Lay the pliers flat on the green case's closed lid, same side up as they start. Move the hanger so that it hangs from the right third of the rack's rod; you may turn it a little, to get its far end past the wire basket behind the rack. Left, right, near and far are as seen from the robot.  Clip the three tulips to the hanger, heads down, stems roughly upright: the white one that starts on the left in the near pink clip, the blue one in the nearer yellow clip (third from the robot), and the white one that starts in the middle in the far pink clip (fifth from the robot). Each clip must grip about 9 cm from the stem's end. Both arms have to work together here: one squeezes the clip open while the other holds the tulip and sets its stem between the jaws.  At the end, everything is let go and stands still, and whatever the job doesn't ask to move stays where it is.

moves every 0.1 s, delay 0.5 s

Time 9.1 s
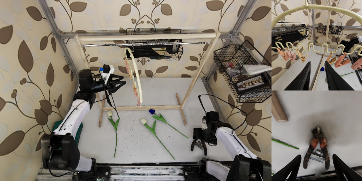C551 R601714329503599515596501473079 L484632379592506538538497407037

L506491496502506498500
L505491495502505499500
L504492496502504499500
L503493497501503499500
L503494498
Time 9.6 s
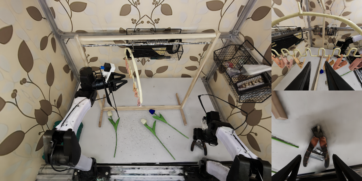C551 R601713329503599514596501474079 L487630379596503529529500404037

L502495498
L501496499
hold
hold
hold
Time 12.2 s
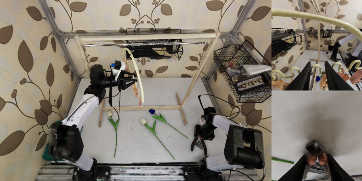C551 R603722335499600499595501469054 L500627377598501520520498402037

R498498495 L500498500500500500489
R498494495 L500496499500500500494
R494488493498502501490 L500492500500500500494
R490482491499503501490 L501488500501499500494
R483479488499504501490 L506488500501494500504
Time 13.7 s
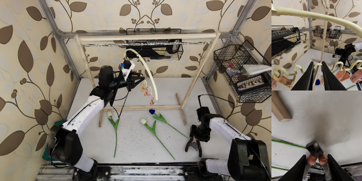C551 R592715330498600500593502464054 L510626379592504538539494408023

R483494491500506500490 L528489508505493499500
R483493492500505500490 L531488506505495498500
R482492493501504500490 L533488505505496498500
R481492495501504500490 L536488504505497498500
R480491496501505500490 L536488504505498498500
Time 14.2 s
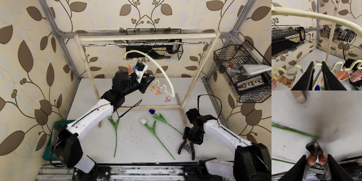C551 R581713326497600499592502461054 L523627380582506557557496418023

R481491498501504500490 L534488503505498498500
R479491500501505500490 L536488503504498498500
R477491500501505500490 L537488502504498498500
R480492500501504500490 L532488502504499498500
R478492500501504500490 L524490501504499498500
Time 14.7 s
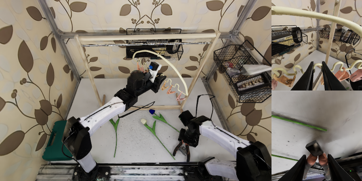C551 R574713322497600497590501457054 L538627382580506560560497420023

R475492500501505500490 L518491502504499499500
R470491501501505500490 L511495501504499499500
R469490502502506500490 L505498501504499498500
R469490503502507500490 L497500500504499498500
R469490503502507500490 L494503500504500498500
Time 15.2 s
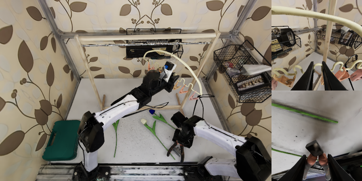C551 R565712321498600497589501454054 L554627382579506560561497421023

R471490504502507500490 L491503499503500499500
R472489503501507500490 L488503498
R478490503501506500490 L490503497501501502515
R484490501501505500490 L491503498501501502514
R492492499 L491502497501500501510
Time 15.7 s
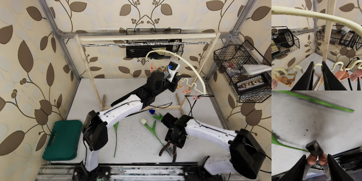C551 R554711321498600497587500451054 L557627383579504561562498421023

R497493498 L490499495
R499494499 L486497490
R499494499 L483496488
R498494499 L475497482
R499494499 L469494478502501500500
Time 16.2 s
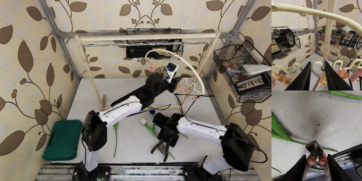C551 R545709322498600497583500444054 L556628383578503562562498422036

R499494500 L462492473502500500500
R499496500 L459489472503500499500
R500497500 L460493472502500500500
L461501475501500501500
L462509476501499502500
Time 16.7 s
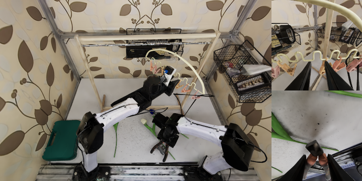C551 R544709322498600497582500443054 L552633380578508562562498422036

L462516476500499503500
L471512481
L471511482500500502500
L470513481500500502500
L466520477499499503500
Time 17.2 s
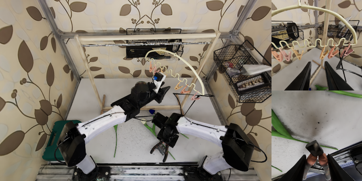C551 R544708321499600497583499444054 L538634369577510562563498422036

L472514480
L474515480500500503500
L474520479499500503500
L471527475498499505500
L476522480499499504500
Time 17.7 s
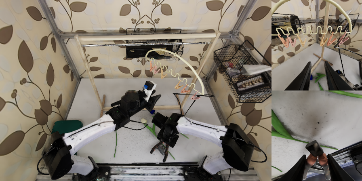C551 R544708321499600497583499444054 L526641361576516563564498423036

L479521479499498504500
L481526477498498504500
L480533471497498506500
L483526478498498504500
L486526479497498504500
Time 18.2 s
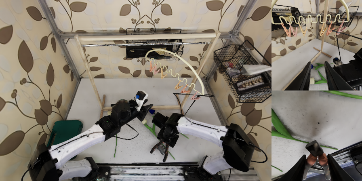C551 R544708322499600498583500444054 L516649353575521563565498424036

L489530478496497505500
L490537472495497506500
L490530478496496505500
L492530480495495505500
L495530480495494505500
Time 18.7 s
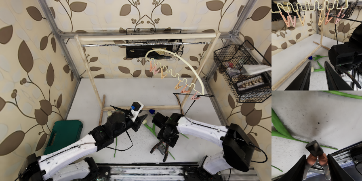C551 R544708322499600498583500444054 L510658343573528563566499425036

L498536475494494506500
L495531482495494505500
L497532485495492505500
L501534484494492506500
L506540479493493507500
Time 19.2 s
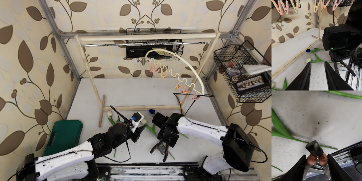C551 R544708322499600498583500444054 L509669333570536561566500425036

L502533484494493506500
L503530487495492505500
L505527488495491504500
L508526487495492504500
L508518489495493503500
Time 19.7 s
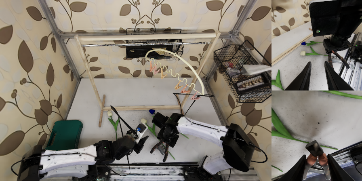C551 R544708322499600498583500444054 L512680322566546560567501426036

L506508495497493500500
L505505496498494499500
L503507497498495500500
L503507497499496501500
L503506498499496501500
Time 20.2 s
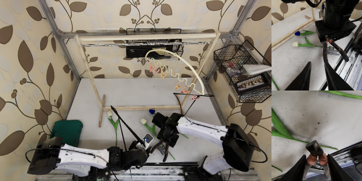C551 R544708322499600498583500444054 L516694314557558558570503428036

L503504498499497501500
L502504498499497501500
L501505498499497501500
L501505498
L499503500
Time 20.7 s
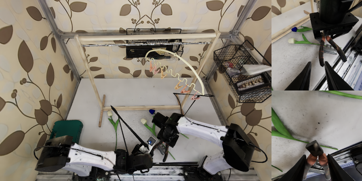C551 R544708322498600498583500444054 L519698311554561558572502431036

L498501501
L498499502
L498499502
L498499503
L498499503
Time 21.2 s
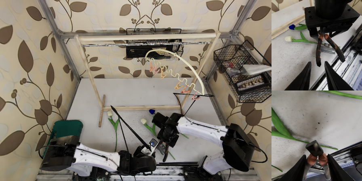C551 R544708322498600498583500444054 L520700309552564557573501432036

L498499502
L499499502
hold
hold
hold
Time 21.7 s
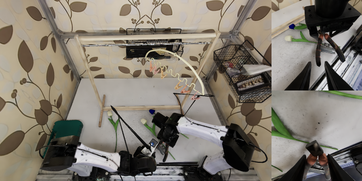C551 R544708322498600498583500444054 L520700309552564557574501432036

hold
L502503501
L503505502
L506511504
L510515506
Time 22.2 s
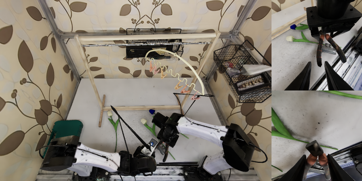C551 R544708322498600498583500444054 L520700309551563559574502433036

L512516508
L513516509500500498500
L512512508
L511510506
L508505504499503498500
L507503501499503498500
L505502499499503499500
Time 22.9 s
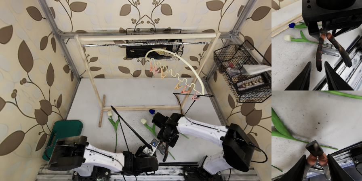C551 R544708322498600498583500444054 L522705311549564560576503435036

L504503499499503499500
L503503499499503500500
L503503498499503500500
L501504498499502500463
L500504499499502500463
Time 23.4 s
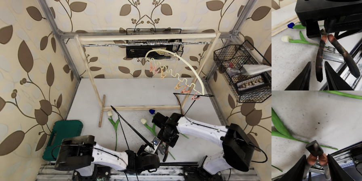C551 R544708322498600498583500444054 L525708314549563561577503436036

L499503499499501500483
L499503499499501500483
L499503499499500500483
R499500500500500500530 L499503499
R499500500500499500530 L498502499
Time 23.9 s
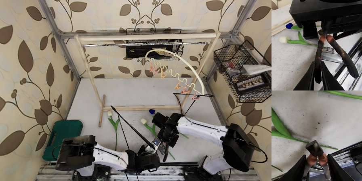C551 R544708322499600498583500444054 L526708314550562560575502434018

R499500500500499500522 L499501499
L501495502
L503491503501498497490
L503491503502498497490
R503498503 L503491503501498497490
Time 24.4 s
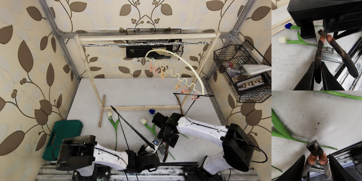C551 R544708322499600498583500444071 L525709313551563558574502433018

R506495508 L503492503501498497490
R513488517 L503492503501498497490
R520483524 L503492503502499497490
R522484523 L500492500
R520487517497499498500 L498493496
R515495506496498497500 L487494491500499498490
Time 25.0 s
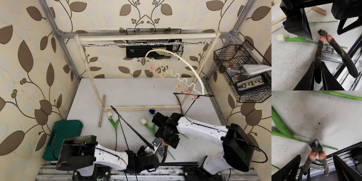C551 R544707322498600499583501445082 L524711313550565557574503432018

R511500499496498497500 L475497487498498499490
R507503496496499497500 L460502493496496501490
R506504496496500497500 L450507502495494503490
R505504497497500498500 L450510508494493505490
R505504498497501498500 L451512514494494505490
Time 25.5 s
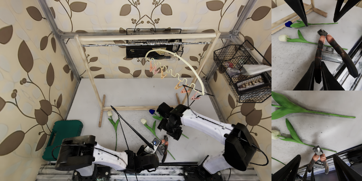C551 R548700332496600501582504444082 L524709313550563559575502434018

R504504498497501498500 L453513516494495506490
R503503499 L452514516493497506490
R502502499 L464515508494500507490
L466515507494502507490
R499500501500499500500 L465516508494502507490
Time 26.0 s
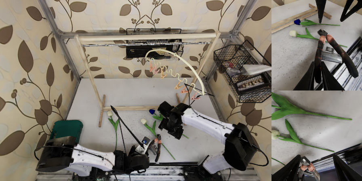C551 R549700332497600500584503445082 L512704313550563560579495439018

L459516511494501507490
L467515506494503506490
R498501500500495500500 L469515503494504506490
R496502500499492500500 L468517503493505506490
R495503500499490500500 L463516506493503506490
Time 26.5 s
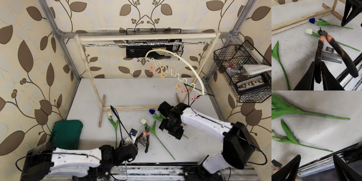C551 R550701331499600497583500445082 L497703322544564563586492449018

R495503500499491500500 L473516502494505505490
R495504500498489501500 L476515498493506505490
R493504501498486501500 L474516498493506504490
R491505501498484501500 L468514501493504503490
R492504500498486501500 L478513498494505502490
